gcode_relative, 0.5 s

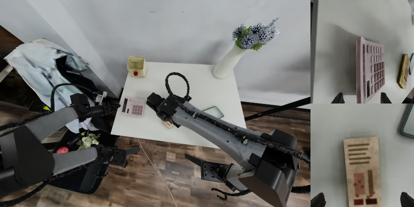R 265 -44 87, 31 -23 -92, -66 -75 -3, 93. L 277 308 66, 50 -64 -58, 2 -67 75, 46. Camera 97 12 614, 38 10 -92, 12 -99 -6

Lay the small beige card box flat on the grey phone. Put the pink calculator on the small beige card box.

T1 G91 G1 X3.0 Y-0.3 Z-14.1 A0.2 B0.3 C0.4 S93.2
T2 G91 G1 X0.0 Y0.0 Z0.0 A0.0 B0.0 C0.0 S45.6
